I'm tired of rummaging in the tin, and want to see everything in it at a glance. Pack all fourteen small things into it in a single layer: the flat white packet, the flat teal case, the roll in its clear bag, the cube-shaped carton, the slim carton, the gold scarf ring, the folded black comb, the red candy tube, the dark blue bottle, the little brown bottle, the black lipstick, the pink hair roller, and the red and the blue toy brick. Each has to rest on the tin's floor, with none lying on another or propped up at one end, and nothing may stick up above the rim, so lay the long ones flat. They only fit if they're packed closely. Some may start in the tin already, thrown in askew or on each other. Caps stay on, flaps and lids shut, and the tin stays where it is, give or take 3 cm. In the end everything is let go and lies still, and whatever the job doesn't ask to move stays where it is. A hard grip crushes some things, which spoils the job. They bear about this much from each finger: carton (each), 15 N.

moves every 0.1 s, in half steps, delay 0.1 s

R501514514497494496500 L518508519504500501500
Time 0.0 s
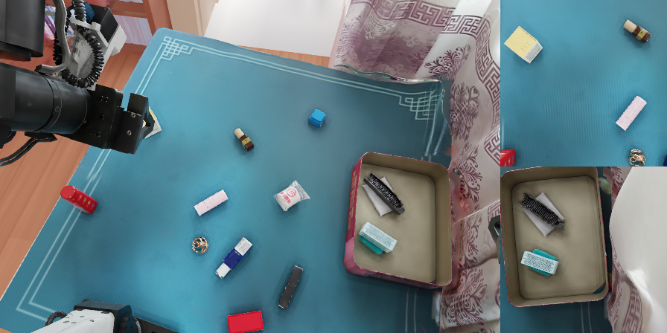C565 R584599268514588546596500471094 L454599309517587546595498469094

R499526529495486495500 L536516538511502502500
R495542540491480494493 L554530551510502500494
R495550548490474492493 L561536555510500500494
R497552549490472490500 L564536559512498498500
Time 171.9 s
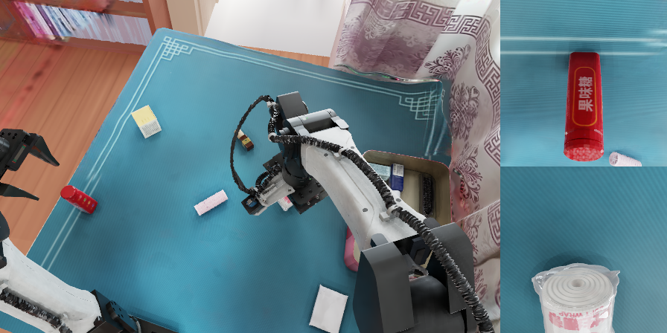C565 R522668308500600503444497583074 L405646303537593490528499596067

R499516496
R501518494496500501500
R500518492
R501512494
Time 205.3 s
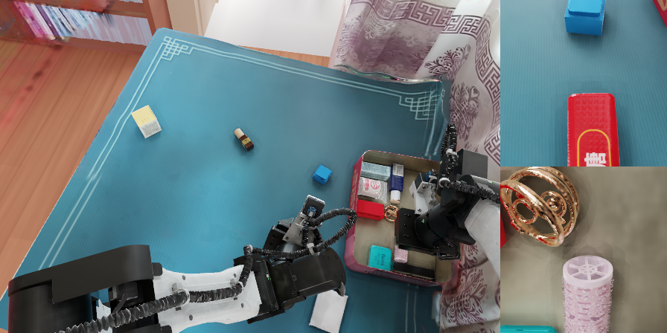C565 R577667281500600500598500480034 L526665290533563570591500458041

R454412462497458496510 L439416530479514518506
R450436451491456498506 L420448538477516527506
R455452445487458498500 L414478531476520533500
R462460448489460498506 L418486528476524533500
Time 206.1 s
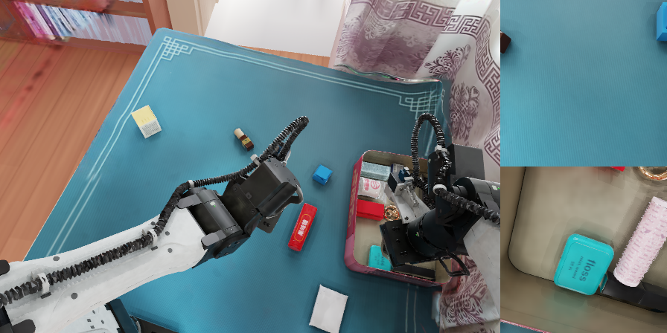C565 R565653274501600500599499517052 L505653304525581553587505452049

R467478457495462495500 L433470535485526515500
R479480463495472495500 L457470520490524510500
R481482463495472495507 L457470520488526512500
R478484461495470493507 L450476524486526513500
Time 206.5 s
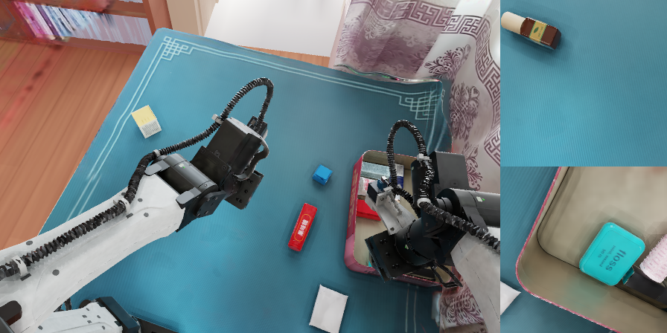C565 R560651271501600500595499532058 L494652311521586546584508447054

R471484457495466493500 L433480535483524516500
R481484463495472493500 L450486524486520513500
R483484465497472494506 L452490517482522514507
R483486463495472493506 L447488520480524514507
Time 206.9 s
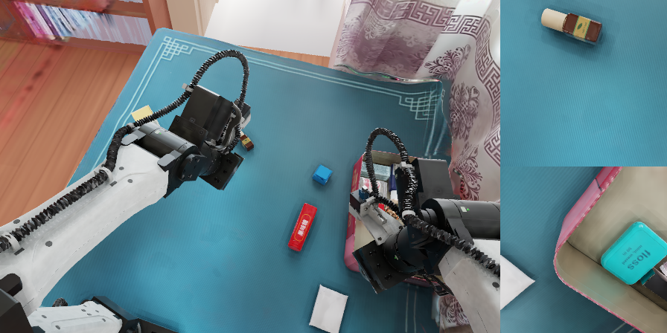C565 R556651268501600500589499545064 L485650317518590540581509442056

R476486458495466493500 L433486533479524516500
R481484465497474494500 L445486523484520511500
R483486463495472495507 L448488514482522512500
R483486463495470493507 L443488513478524512500
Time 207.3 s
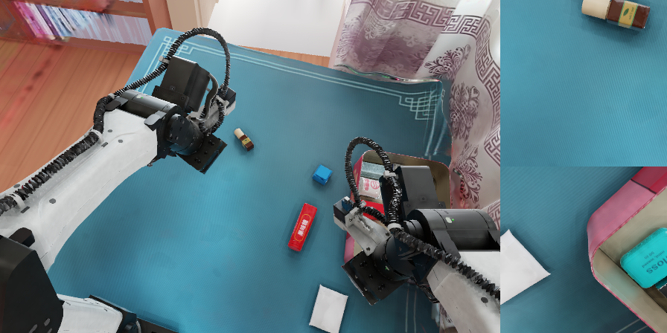C565 R552651265502600500582499557070 L475650324514594532577510437061

R476488458495466493500 L430486528476524513500
R485488462495474493500 L446486514480520510500
R487488462495474493506 L448490506477522508508
R485488462497472493506 L444488507473524509508
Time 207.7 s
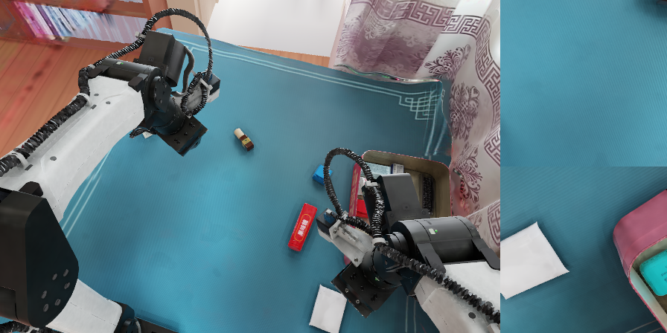C565 R548651262502600499573499568076 L465649332509596525573511433063

R478490457495466493500 L434488519471524510500
R476490458495464495507 L421490523470522512500
R476490460495464495507 L422490517467524510500
R478492457497464493500 L423492511465526511500
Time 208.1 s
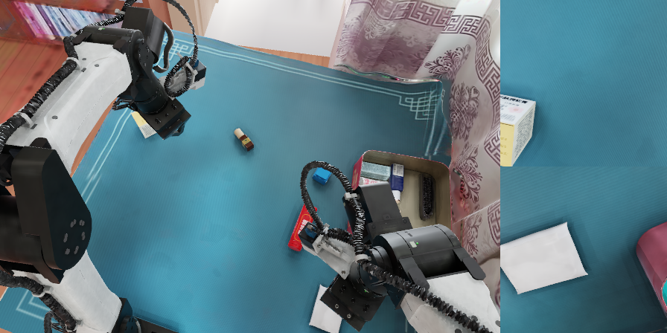C565 R543651259503600499562499579085 L456649340506598516568508427068

R478494459497466493500 L427496510469526510500
R485496464497470494500 L435498502471522510500
R492496471497476494500 L446498496475520509500
R495496474499480494500 L455496490477518508500
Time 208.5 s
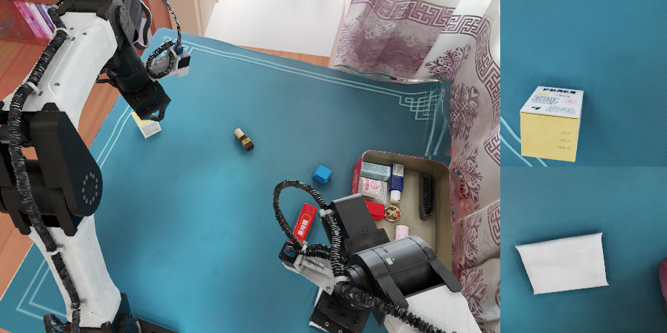C565 R538652255504600499548500588087 L446650349503600508562505422068

R496492478499484494500 L464494482479514506500
R499494482501486494507 L470498483483512505508
R503496483501488494507 L474500483484510503508
R503498483501490494500 L477502484486508503500
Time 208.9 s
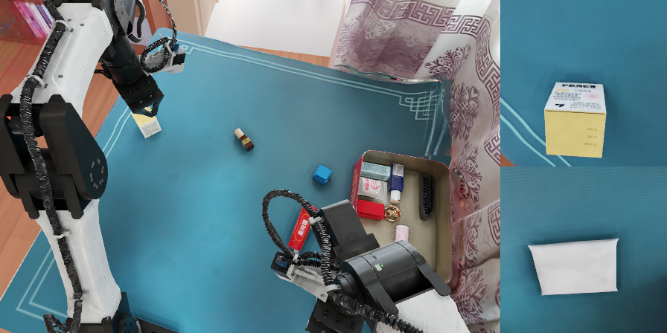C565 R536653253504600497542501591092 L442650351501600505558503418074

R503496485501490496500 L477502486488506502500
R502494489503490495500 L477502486488506502500
R502496491503490495500 L477502488488506502500
R500496492504490497500 L478502490491506504500
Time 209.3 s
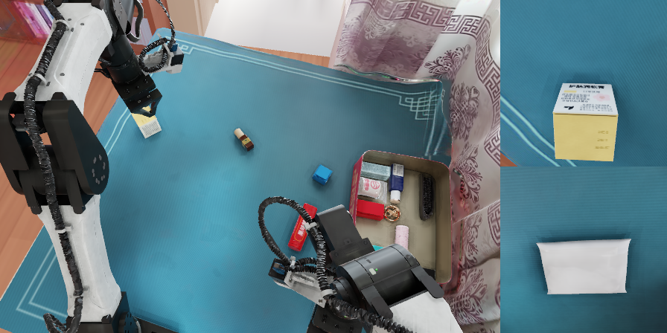C565 R535654252505600496539502592094 L441652353501600504556503417076

R503494493504492497500 L481500485488506502500
R502492498506494497500 L484496481488504502500
R502490500506496497500 L486494478490504502500
R502490500506496497500 L485494474488504502500
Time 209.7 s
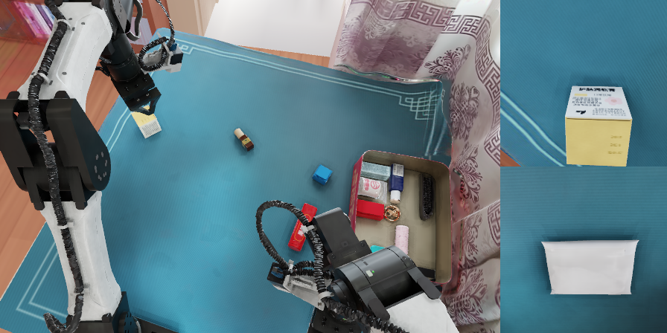C565 R535655251506600495537503593094 L440653355501600505556504417076

R502490502506496497500 L485494474488504502500
R504490501506496497500 L485494474488502502500
R504490499506498497500 L488494478490502502500
R504492499 L493496483492502501500
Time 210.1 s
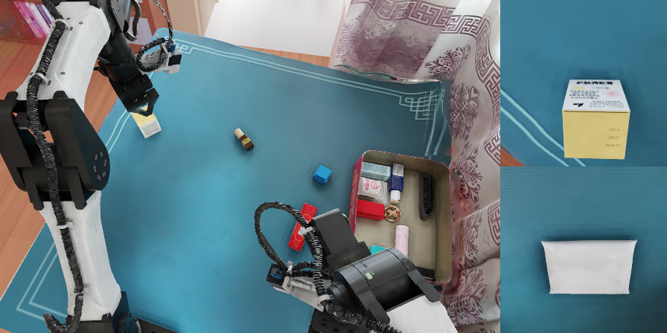C565 R535654251506600497536501593094 L439652354500600503555502417076

R502496498 L497498486494502501500
L500500492
hold
hold
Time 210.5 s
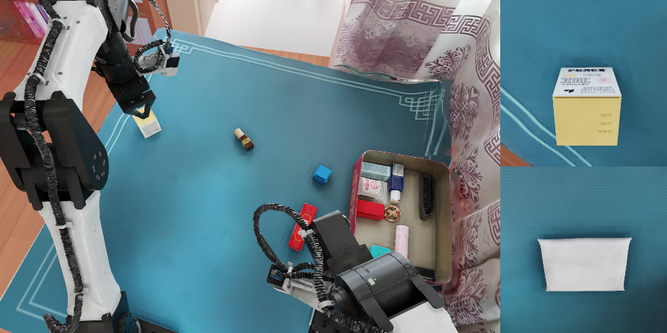C565 R535653251507600499535499594094 L438652351500600500554500416076

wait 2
R499520506502500502500 L501512508502500500500
R497542515507500503500 L501524514506500499500
R499568515507500503500 L500538512
R499578518507500505500 L500550510
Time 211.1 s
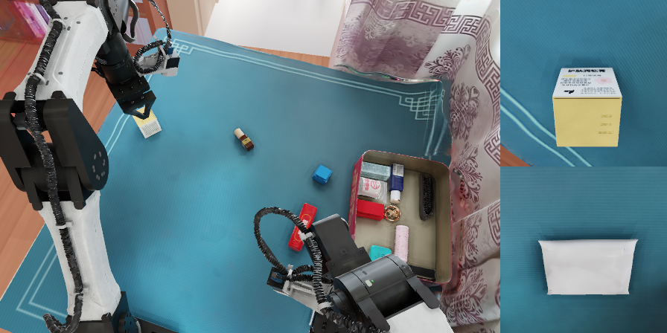C565 R536657250507600498535499594094 L438653351500600499554500416076

R498560523507500505500 L501534514506500501500
R499552516505498503500 L499522515508498500500
R502544512502500502500 L500518512506498501500
R505538505 L501518504
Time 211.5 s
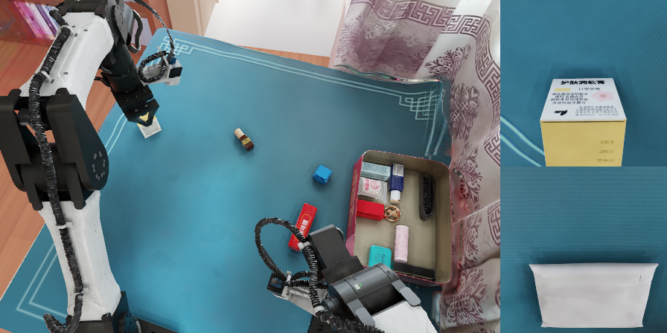C565 R536666249507600498535499594094 L438659351500600498554499416076

R503526507 L501512506
R500516512 L501506508
R500512512 L500504508
R502512510 L501504508
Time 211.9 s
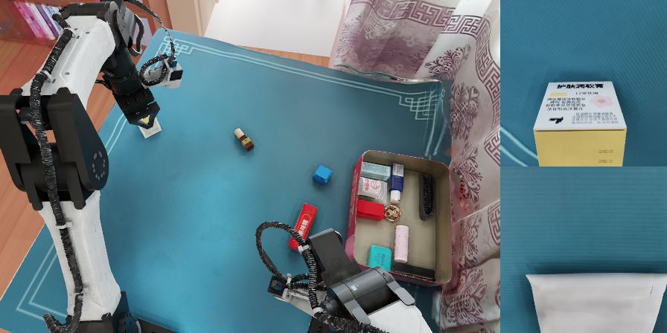C565 R537668249507600498535500594094 L438660351500600497554498416076

R501512508 L501502508
R501510508 L501500506
R500514508 L500506510
R498518511 L500514510506500499500
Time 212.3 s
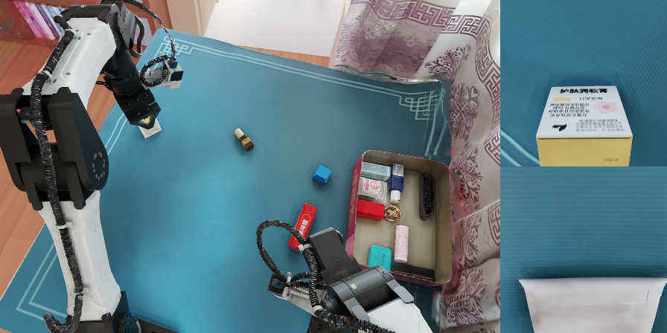C565 R537669250507600498535499594094 L438662351500600498554499416076

R498514509 L500510510
R499512506 L501512506
R499512504 L499510506
R500514502 L499514504
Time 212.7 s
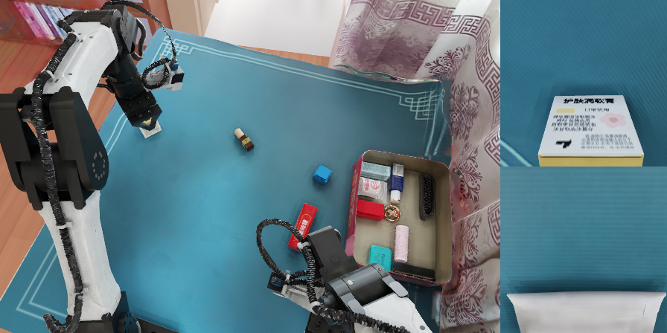C565 R537671251507600498535499594094 L438664352500600500554500416076

R500510500 L500508502
R500508500 L500508502
R500508498 L500510498500498500500
R501512496 L499512496
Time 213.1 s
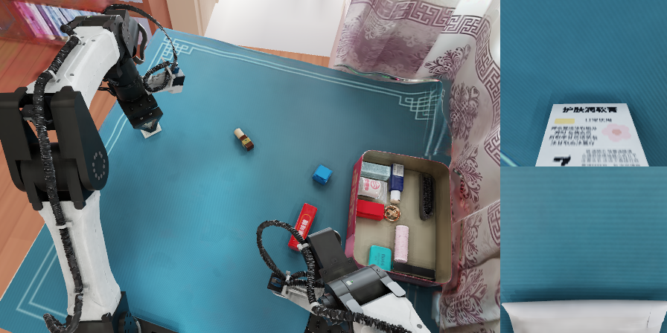C565 R537673250507600498535499594094 L438667352500600500554500416076

R502508498 L500506498
R500504500
L498496502
L500496502
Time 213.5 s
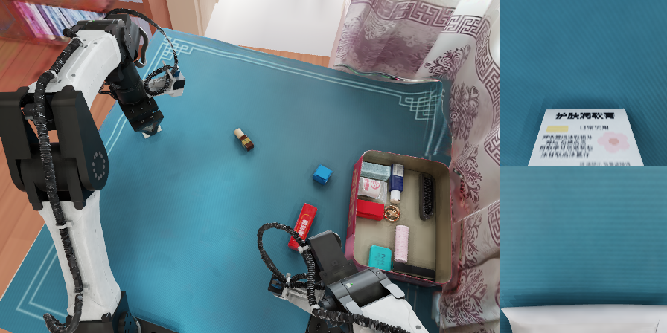C565 R537674250507600498535499594094 L438668351500600500554500416076

L500496500
L500496500
L500496500
L500496500
L500496500
L500496500
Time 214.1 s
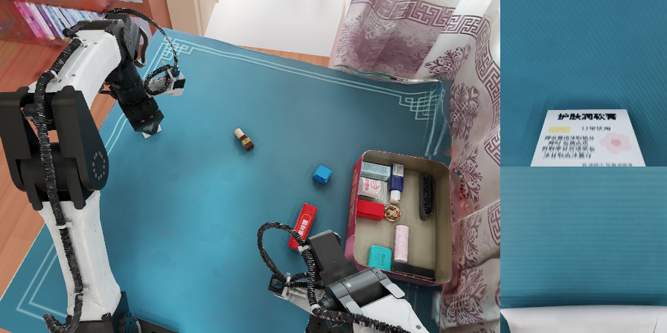C565 R537674250507600498535499594094 L438668351500600500555500416076

L500496500
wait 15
R500500500498500498495 L500498500500502500495
R500500500498500498495 L500498500500502500495
R498500500500500500495 L500498500500502500495
R498496502500500500495 L500496500500500500495
R498496502500500500495 L500498500500500500495
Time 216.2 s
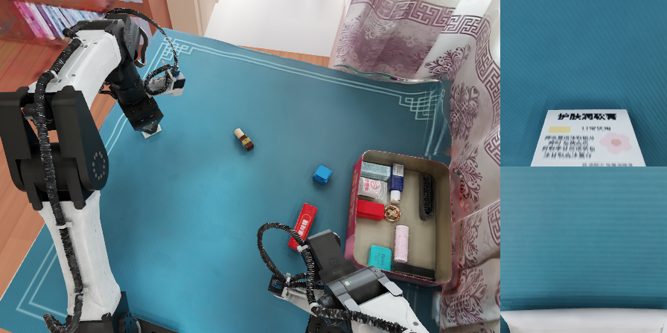C565 R537675250507600497535500594087 L438668351500600500555500416070

R498496502500500500495 L500498500500500500495
R498496502500500500495 L500498500500500500495
R498496502500500500495 L500498500500500500495
R498496502500500500495 L500498500500500500495
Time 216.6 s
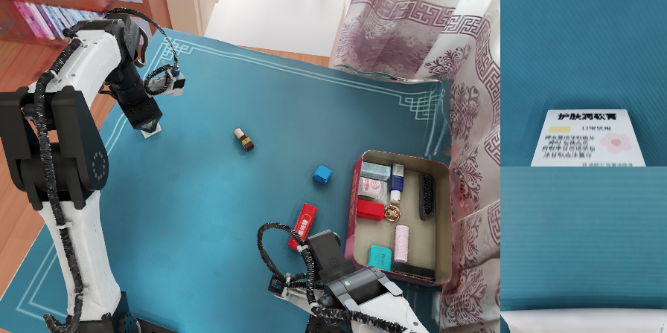C565 R537675250507600497535500594080 L438668352500600500555500416062

R498496502500500500495 L500498500500500500495
R498496502500500500495 L500498500500500500495
R498498502500500500495 L500498500500500500495
R500500498500500500495 L500498500500500500495
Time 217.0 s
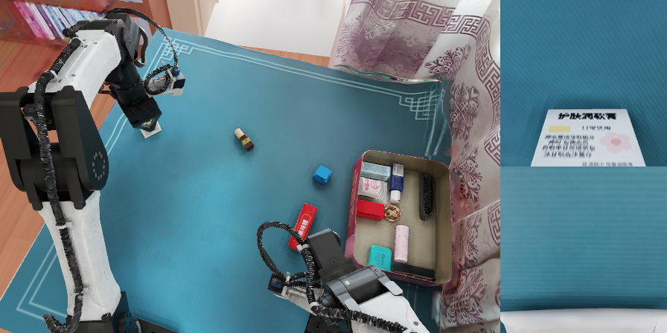C565 R537674250507600498535500594073 L438668351500600500555500416055

R502500498500500500495 L500498500500500500495
R502500498500500500495 L500498500500500500495
R501500496500500500495 L500498500500500500495
R502500498500500500495 L500498502500500500495
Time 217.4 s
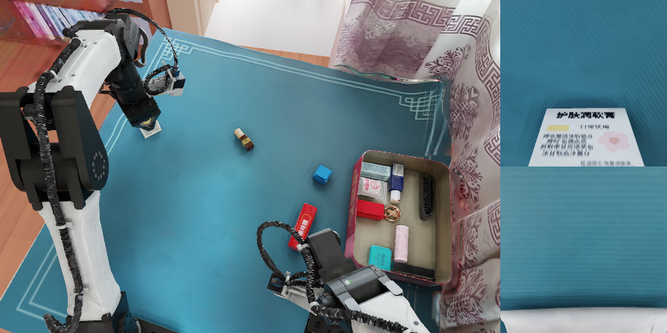C565 R537674250507600498535500594067 L438668351500600499555500416047

hold
hold
R501500496500500500508
R502500498
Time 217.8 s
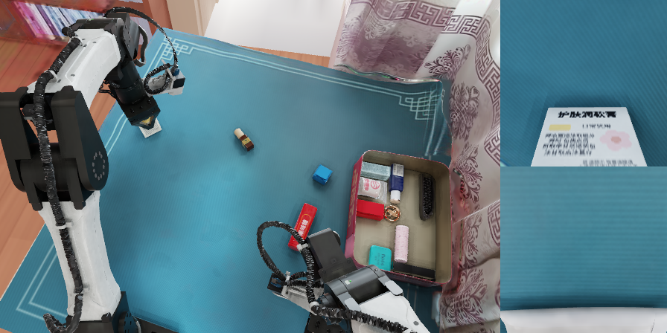C565 R537674250507600498535500594067 L438668351499600500555500416045

R498482502 L500484500
R497462507504500501500 L500464500
R497434505 L504440499
R499414504502500502500 L511426494500498500500
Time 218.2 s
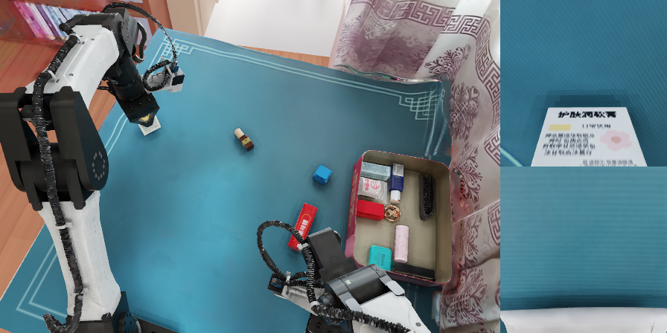C565 R537672250507600498535499594067 L438664352499600501555501416045

R512412508500498500500 L534432475498490500500
R525418512498498498500 L555444457494484499500
R535426514498496498500 L571456448492480500500
R552440517495494497500 L584474447494478499500
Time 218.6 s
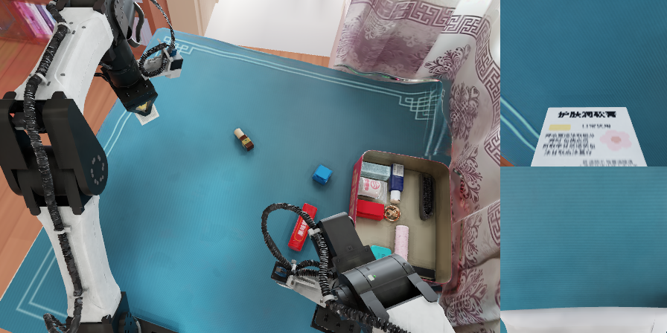C565 R538659254506600501536497593067 L441652351499600503558503419045

R567454518493490497500 L585492445494472499500
R574466516491488496500 L580504448493470497500
R574478527491484496500 L579508454496468499500
R572486537493482497500 L580508458498466498500
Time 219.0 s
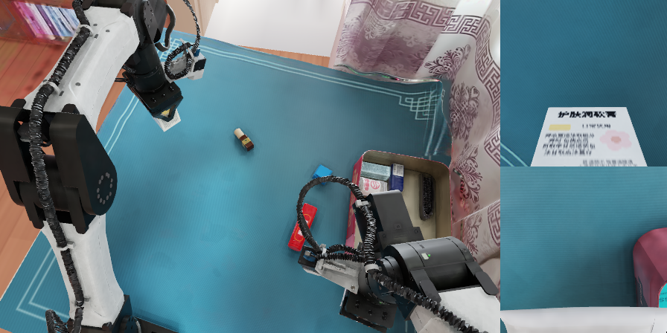C565 R548651258506600501537497593067 L455648343499600501566502425045

R574492547495482497500 L582508458498466498500
R574496549497482496500 L582508460500466498500
R573498551499482496500 L582510462500466498500
R573500551500482498500 L580512462502466498500
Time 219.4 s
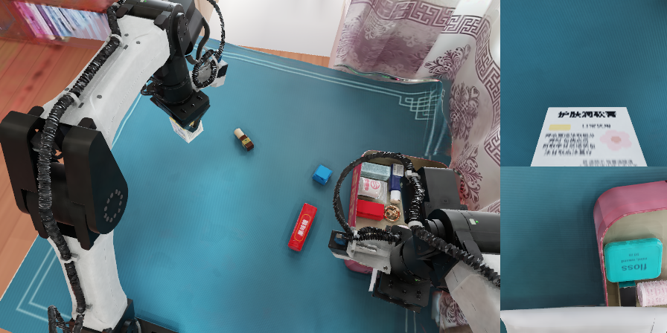C565 R560650265506600499533499594067 L468647336499600499575500434045

R576502555502482498500 L582514462502466498500
R578504558502482498500 L584514462502466498500
R577506561504484497500 L585512464502466498500
R572508560503484495500 L585512464502466498500
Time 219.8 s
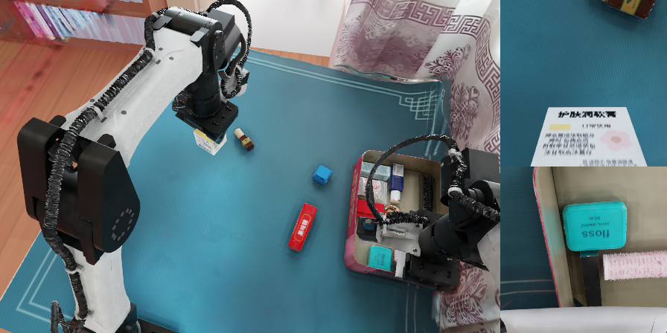C565 R572650271506600497529501596067 L481647329499600499583500444045

R568512558505486495500 L583514464502464498500
R566514557505486495500 L582514462502464498500
R554520547506488497500 L582514462502464498500
R544524538504490497500 L585516464501464496500
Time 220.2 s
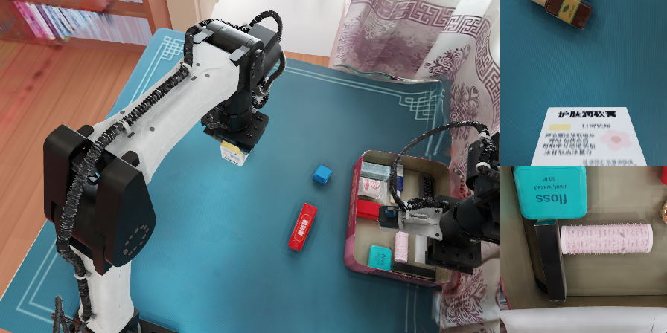C565 R581651277506600497525501597067 L494647322499600499589501455045

R532524531504492497500 L585516467501466496500
R526518528504494497500 L562516482501474496500
R519512527505496495500 L557522489499476496500
R517508525505498495500 L553532488498478498500
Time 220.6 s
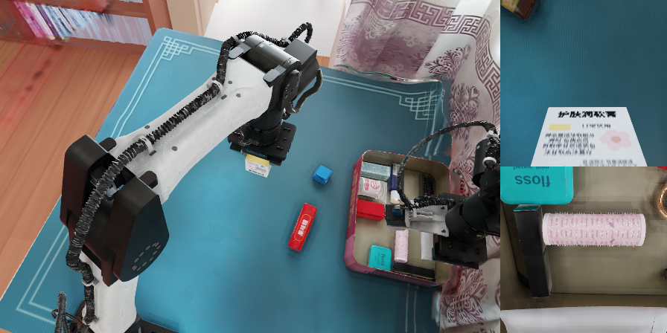C565 R585654279505600496522502598067 L505645316500600501594500466045

R515506524505498495500 L555536488498480498500
R514506522506498497500 L552542486496482501500
R514506522506498497500 L549544489496486501500
R512506518 L536540499496488501500
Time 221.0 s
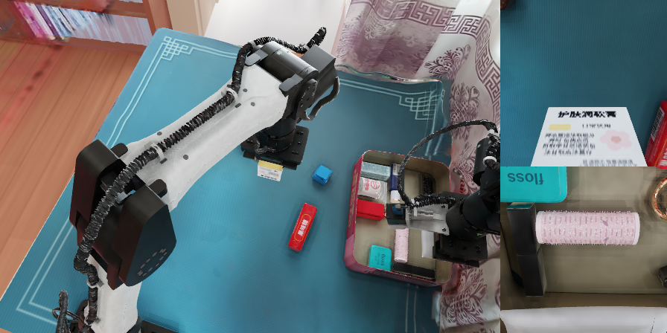C565 R585654280506600498521501598067 L510645313501600502597500474045

R510504510 L529542501496490501500
R505502505 L527544501496492501500
L528548497496494501500
L531552494494494501500
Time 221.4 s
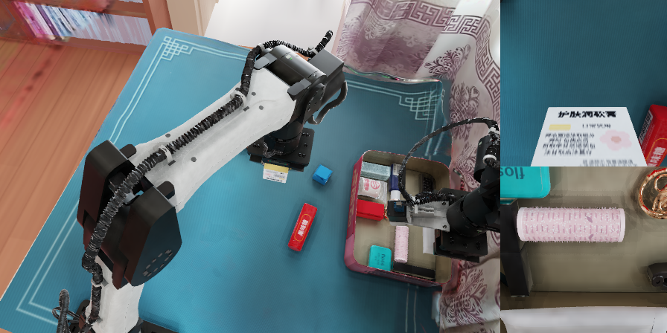C565 R587655282507600499520499598067 L512646312501600502598499478045

L531554494494494501500
L528554497494496501500
L524550499
L520546500
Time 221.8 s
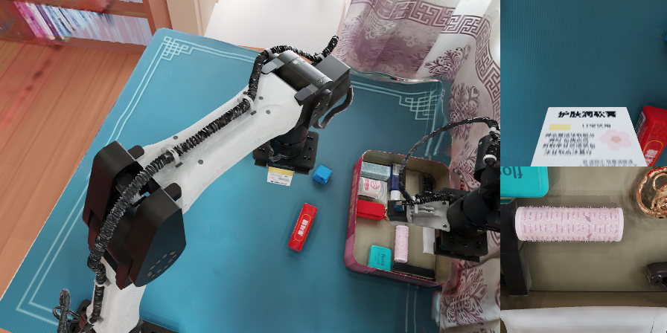C565 R587655282507600500520499598067 L514647311501600502598499480045

L518546501
L518546499
L518546499
L514542497
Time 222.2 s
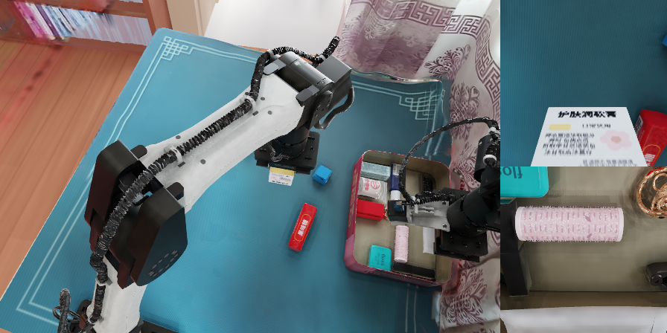C565 R587655282507600500520499598067 L515648312501600502598499481045

L507528497
L502512498
hold
hold
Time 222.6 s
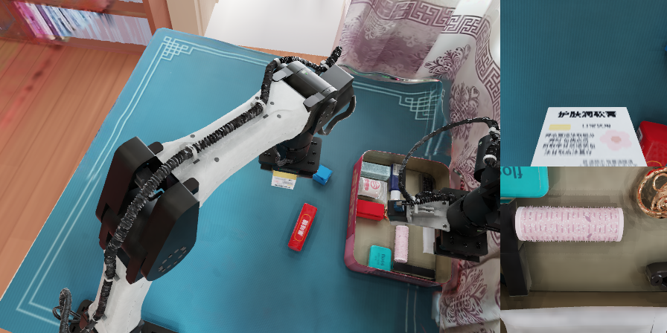C565 R587655282507600500520499598067 L517653312500600500598500481045

hold
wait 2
R505514507502502498500 L502514502502500500500
R509530517504502497500 L507528505504500497500
R511546514 L507540503
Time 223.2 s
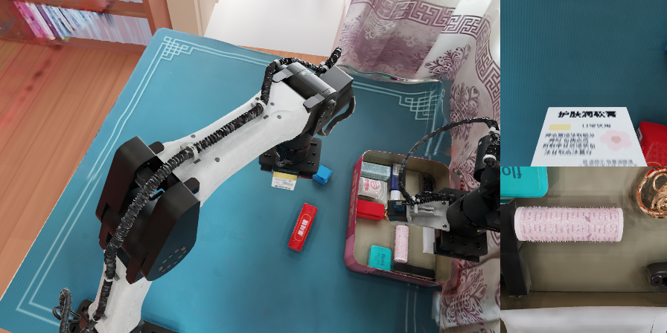C565 R587656283507600500520499598067 L517654312500600500598500481045

R508556509 L509544504
R505560493498502500500 L506540501504500497500
R501558484 L506534499502500498500
R501542485496502501500 L506518501
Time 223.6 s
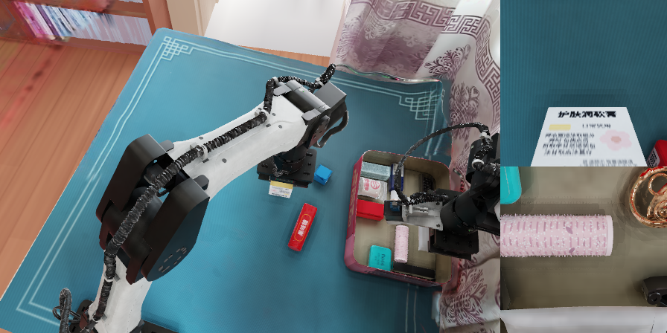C565 R588662284508600500521498598067 L516662310499600499598501481045

R500526488 L507508503
R499516494 L507502503
R499514494 L505500503
R499514492
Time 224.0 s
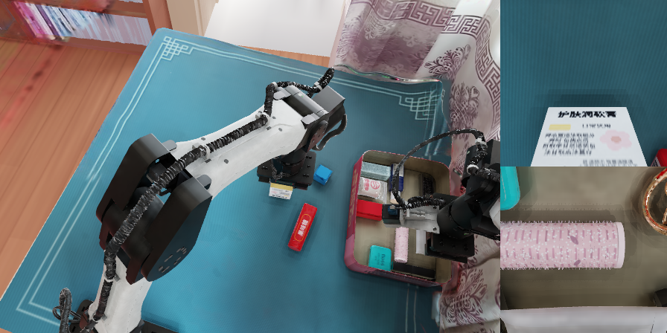C565 R588665283508600500522499598067 L516664310500600499598500481045

R499514492
R498512490
R499518496 L504504501
R502522502502500500500 L505510503
